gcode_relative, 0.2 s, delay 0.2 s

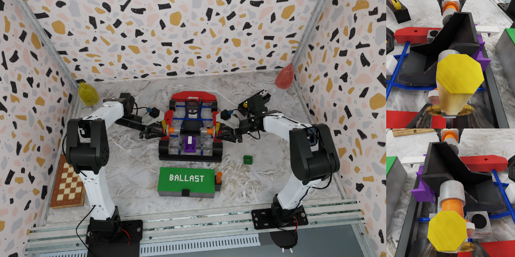R 327 -115 103, 12 86 -50, 99 -15 -3, 38. L 356 108 108, -12 -88 -46, -99 13 3, 38. Camera -157 17 910, 54 -3 -84, -8 -100 -2

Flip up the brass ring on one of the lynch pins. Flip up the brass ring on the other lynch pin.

T1 G91 G1 X-0.1 Y-2.6 Z2.1 A-8.0 B1.2 C0.0 S26.8
T2 G91 G1 X0.2 Y2.2 Z1.6 A8.0 B-1.0 C-0.1 S26.9
